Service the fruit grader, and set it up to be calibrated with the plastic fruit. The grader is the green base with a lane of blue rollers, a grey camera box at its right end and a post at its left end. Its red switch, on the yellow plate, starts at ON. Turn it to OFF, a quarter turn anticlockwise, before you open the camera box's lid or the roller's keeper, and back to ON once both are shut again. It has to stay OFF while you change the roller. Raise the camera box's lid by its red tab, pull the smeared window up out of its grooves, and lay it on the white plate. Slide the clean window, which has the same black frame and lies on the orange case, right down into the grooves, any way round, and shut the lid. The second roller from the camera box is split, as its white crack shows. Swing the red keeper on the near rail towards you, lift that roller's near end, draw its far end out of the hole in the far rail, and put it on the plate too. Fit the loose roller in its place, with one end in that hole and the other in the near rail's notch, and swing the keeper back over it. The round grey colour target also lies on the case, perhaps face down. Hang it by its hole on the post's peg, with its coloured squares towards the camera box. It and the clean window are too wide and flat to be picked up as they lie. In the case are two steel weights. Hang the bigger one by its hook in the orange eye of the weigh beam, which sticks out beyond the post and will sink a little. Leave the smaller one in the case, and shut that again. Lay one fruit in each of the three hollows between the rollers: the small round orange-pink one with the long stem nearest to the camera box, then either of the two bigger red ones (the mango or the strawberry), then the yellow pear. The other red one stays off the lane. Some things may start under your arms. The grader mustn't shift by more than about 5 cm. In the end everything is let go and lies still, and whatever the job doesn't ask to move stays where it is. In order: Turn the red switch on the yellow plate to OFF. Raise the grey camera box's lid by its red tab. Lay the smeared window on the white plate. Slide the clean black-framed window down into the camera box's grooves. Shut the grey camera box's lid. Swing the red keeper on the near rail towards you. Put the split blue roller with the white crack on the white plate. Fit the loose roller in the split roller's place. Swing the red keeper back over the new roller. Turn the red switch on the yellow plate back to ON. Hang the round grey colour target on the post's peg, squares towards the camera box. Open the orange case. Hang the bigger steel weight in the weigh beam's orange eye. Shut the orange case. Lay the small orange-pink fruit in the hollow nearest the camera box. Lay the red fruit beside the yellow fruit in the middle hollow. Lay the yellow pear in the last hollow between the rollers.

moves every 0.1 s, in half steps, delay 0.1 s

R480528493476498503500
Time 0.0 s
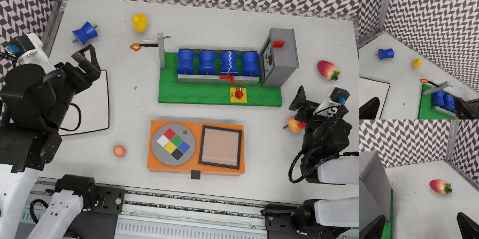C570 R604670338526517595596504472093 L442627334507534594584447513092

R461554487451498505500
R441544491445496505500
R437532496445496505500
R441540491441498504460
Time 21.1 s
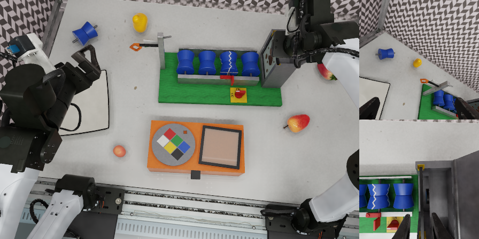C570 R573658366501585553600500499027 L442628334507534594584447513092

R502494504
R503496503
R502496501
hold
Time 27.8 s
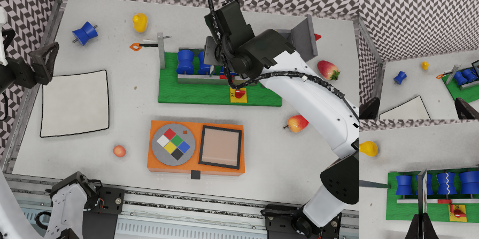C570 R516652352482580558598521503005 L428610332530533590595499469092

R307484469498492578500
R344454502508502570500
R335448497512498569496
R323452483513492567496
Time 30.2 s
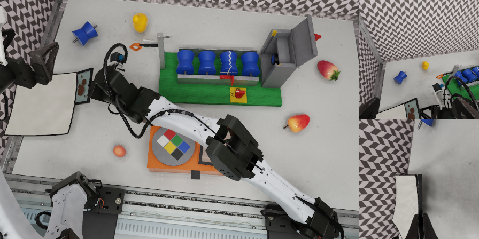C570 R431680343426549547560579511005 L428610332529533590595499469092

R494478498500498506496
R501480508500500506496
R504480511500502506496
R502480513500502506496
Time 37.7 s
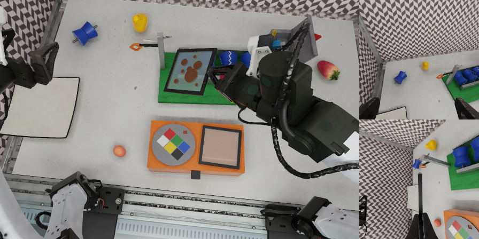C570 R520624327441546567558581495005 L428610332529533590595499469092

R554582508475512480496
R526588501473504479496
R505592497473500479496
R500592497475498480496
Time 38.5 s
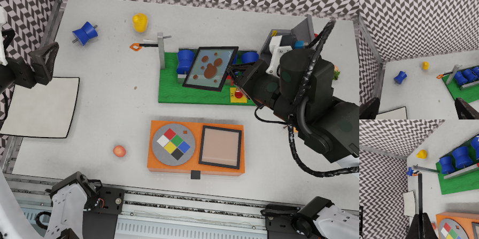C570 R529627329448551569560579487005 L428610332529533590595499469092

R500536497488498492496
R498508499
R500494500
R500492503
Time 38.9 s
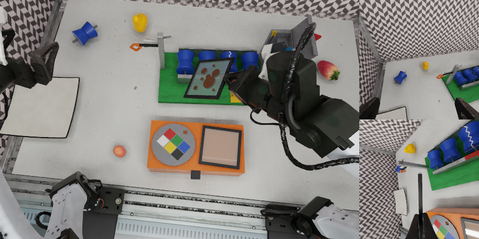C570 R529635328451559564565574481005 L428610332529533590595499469092

R500492503
R500492503
R499492502
R499492502
R499492502
R499492502
R499492502
R499492502 L487530499490486515460
R499494502 L476560500478472528460
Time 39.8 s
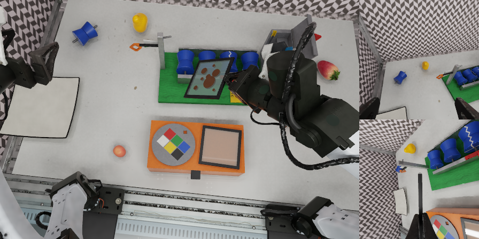C570 R529635328451559564565574482005 L427610332529533590595499470083

R499494502 L474586496470464537460
R499492502 L475606489465460543473
R499494502 L471612485463456545482
R499494502 L468612482462454546500
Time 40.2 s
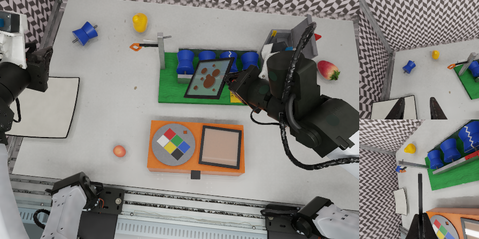C570 R529635328451559564565574482005 L428620332512546588597512480028

R499494502 L465608483464454548500
R500494500 L463606481464452548500
R500494500 L462602480466450548500
R500494500 L462600480468450546500
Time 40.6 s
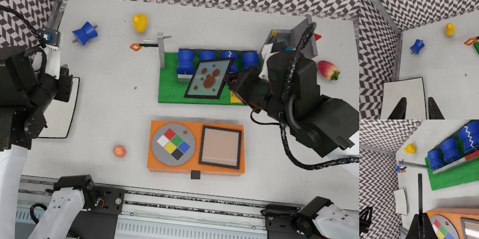C570 R529635328451559564565574482005 L429636331490561578594531488026

R500494500 L460598479469450547500
R500494500 L462600480469450547500
R500496500 L464596477471452549500
R500496500 L466592475472454550500
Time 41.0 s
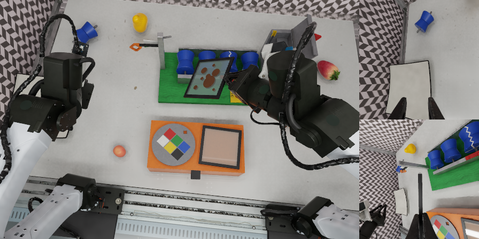C570 R529635328451559564564574482005 L429652330465569563587549494026

L469588475474456551500
L470586474472460553500
L471584475475466550500
L473576476478472547500
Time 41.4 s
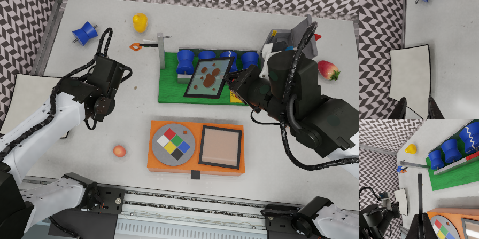C570 R529634328450558565564575482005 L429669330442569544575566496026

L470558479487478539500
L470544482492484530500
L469532486499490523500
L469532486500494518500
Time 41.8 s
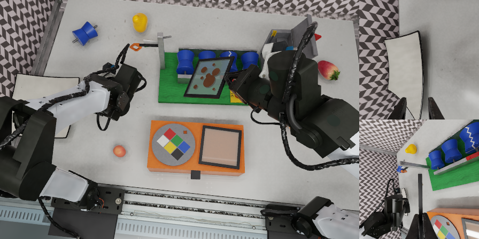C570 R529634328450558565564575482005 L429681330431564532567574496026

L466540478496494520500
L463542473491494519500
L466526475491496519500
L469508478493498517500
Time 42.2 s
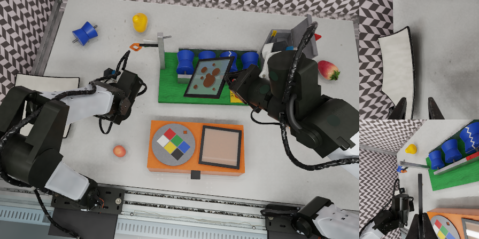C570 R529634328450558565564575482005 L427689329429563531566575498026

L476494482493498517500
L476492479491498519500
L474492478490498518500
L474492478491498519500
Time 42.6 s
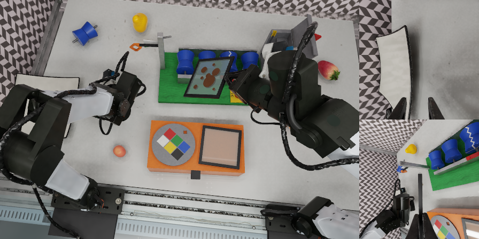C570 R529634328450558565564575482005 L427690329429563532566575499026

L477494477491498516500
L483498480491500513500
L489498485493500508500
L494500492
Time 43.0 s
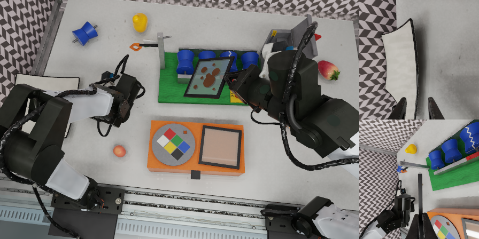C570 R529634328450558565564575482005 L424689327425559530561579497026

hold
hold
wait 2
L498506506
L492514512503504497500
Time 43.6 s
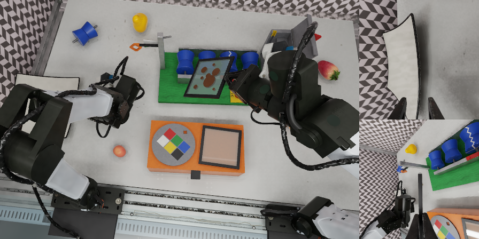C570 R529634328450558565564575482005 L423689326424558529560580496026

L488520514
L490522515504504498500
L493520517505504497500
L491522516504504498500
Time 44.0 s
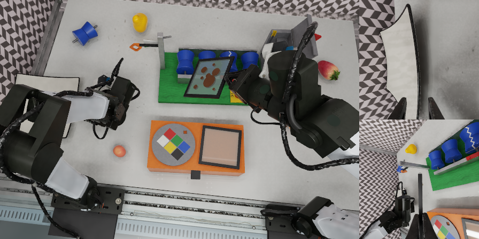C570 R529634328450558565564575482005 L420691326424558528559580495026

L488518514
L487512515
L488506516505504497500
L489504519505504497500
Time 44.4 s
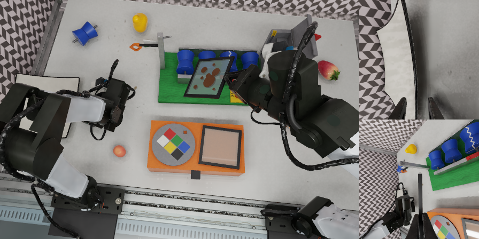C570 R529634328450558565564575482005 L417694325423558528558581494026

L490502518505504494500
L490500521507502495500
L490500518507502492500
L490498515508502494500
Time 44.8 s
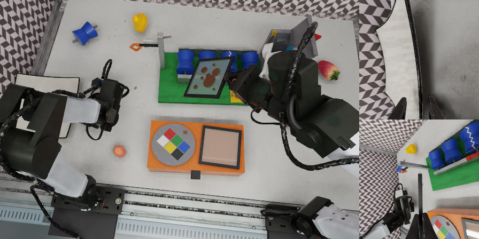C570 R529634328450558565564575482005 L414695325422557527557582493026

L497500513507502492500
L504498517508504491500
L511494521511504491500
L511496521511504491500
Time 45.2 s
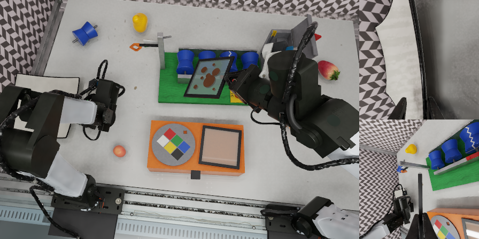C570 R529634328450558565564575482005 L412695325422557526557582492026

L511496518511502491500
L511496518511502491500
L509488514508502491474
L508480507504502493474
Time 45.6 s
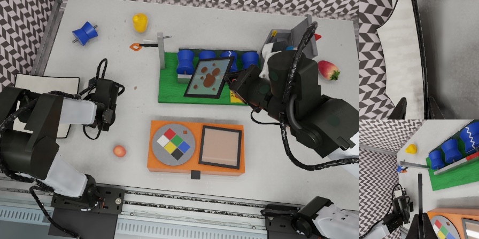C570 R529634328450558565564575482005 L412695326423558528558581493018

L503470503501500498491
L505472504501500496492
L505476504500500494493
L508476507501500493494
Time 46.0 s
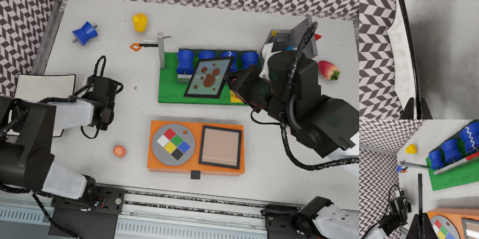C570 R529634328450558565564575482005 L412690326422556528557582493007

L511476509501500490494
L512476511502500489495
L513476509502502489496
L518474510502502489496
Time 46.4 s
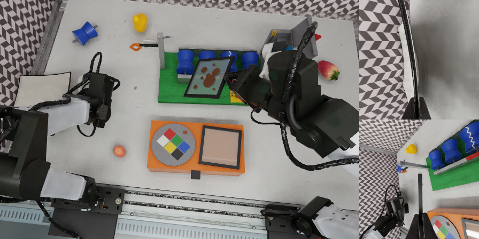C570 R529634328450558565564575482005 L410685325421555526556583494004

L519472514505504488497
L520466520506504490497
L515472519508502494497
L513476519508502497497
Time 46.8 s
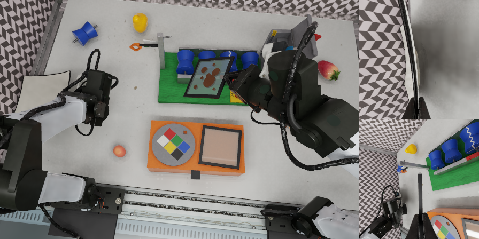C570 R529634328450558565564575482005 L411683325424559526559580492004

L508478518508500499497
L508480518510500501497
L508480518510500501497
L508480518510500501497
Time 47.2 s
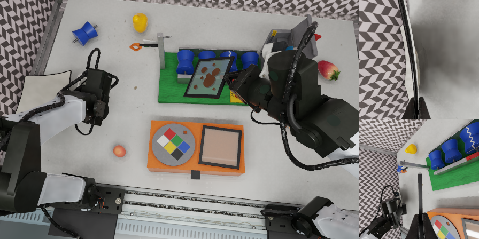C570 R529634328450558565564575482005 L411682325425560527560579492004

L505480518510500501497
L502482515510498501497
L496484510509498502497
L495486506506498505497
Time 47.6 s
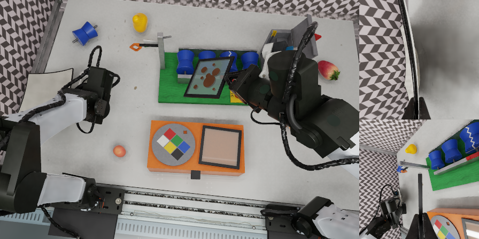C570 R529634328450558565564575482005 L413682326426561528562578493004

L495486503503498505497
L492488503503498505497
L493488502503498505497
L493490502503498505497
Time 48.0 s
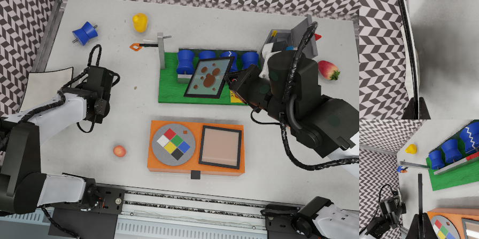C570 R529634328450558565564575482005 L413681327427561529563578494004

L493490502502498507497
L493492502502498507497
L493492502502498507497
L494492500500498506497
L494494500
L496496499
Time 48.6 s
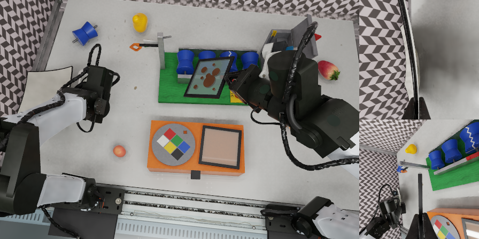C570 R529634328450558565564575482005 L413681327426560529562578495004

L497498497
L497502497
L498502496
L500504497
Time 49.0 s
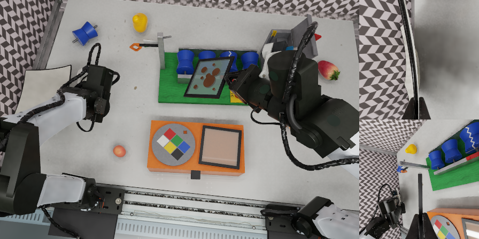C570 R529634328450558565564575482005 L413680327425559529561579495004

L500504497
L500504497
L500504497
L500504497
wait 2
L510500495500494500497
L519500493497490500497
L528496495500488500497
L532494496500486500497
L529494494500484500497
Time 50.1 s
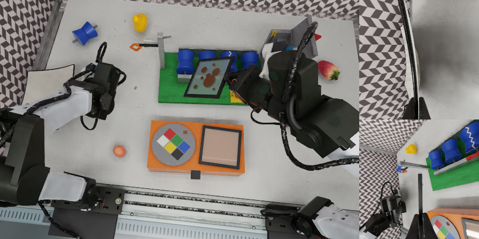C570 R529634328450558565564575482005 L416680329425560527561579497004

L528494490497484503497
L526496486496484505497
L526498483493484505497
L526498480492482506497
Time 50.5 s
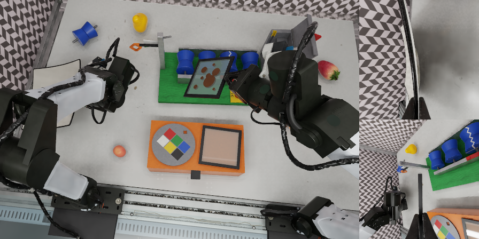C570 R529634328450558565564575482005 L423679332424560525563578504004

L526500480490482505497
L528500477490482505497
L527500473488482505497
L525502469483482504497
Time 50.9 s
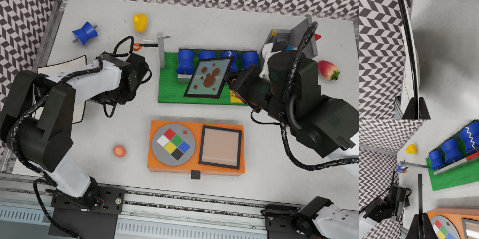C570 R529634328450558565564575482005 L429678335422559521562578511004

L525504466480482504497
L525506466479484503497
L527508466477486502497
L516508458475488502497
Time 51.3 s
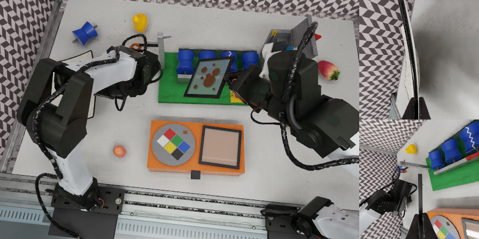C570 R529634328450558565564575482005 L435678339421557519560578518004

L505508451473490500497
L495510445470490501497
L492510445470492501497
L495520448470494501519
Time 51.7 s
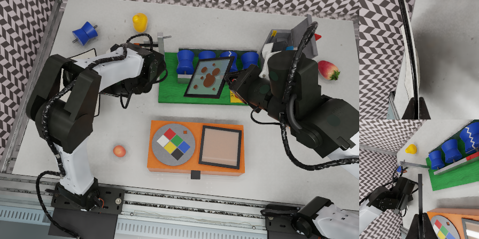C570 R529634328450558565564575482005 L437678340420557519560577520004

L498530451472494499519
L501538453473494498514
L503546457474492496500
L504550459477492496500
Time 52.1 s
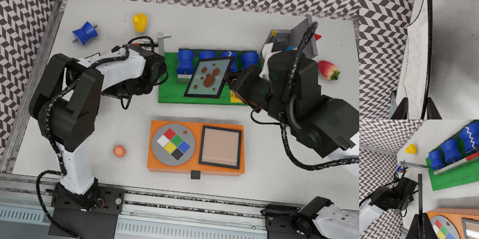C570 R529634328450558565564575482005 L437679339419556518558579518022

L506554460478492494500
L507554461480492493500
L507556461480492493500
L507558458480492493500
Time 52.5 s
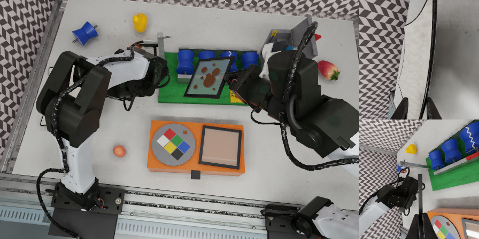C570 R529634328450558565564575482005 L438683339418555518558580517022

L506558457480492493500
L506558457480490493500
L505560454480490493500
L505562454477490493500
